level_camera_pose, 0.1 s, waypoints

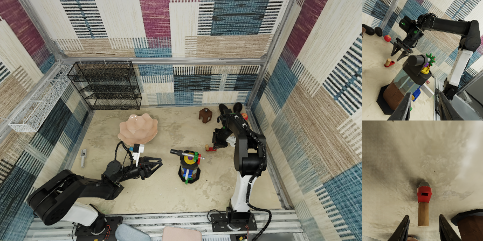R 180 832 510, -30 95 1, -7 -1 -100, 39. L -108 707 343, 95 -10 29, 18 -61 -78, 35. Camera 893, -1 77 64, 100 1 0
R545708378470595501493499400039 L473677336595490529518439422035

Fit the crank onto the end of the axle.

R544711378469595502493500400040 L473677336595490529518439423035
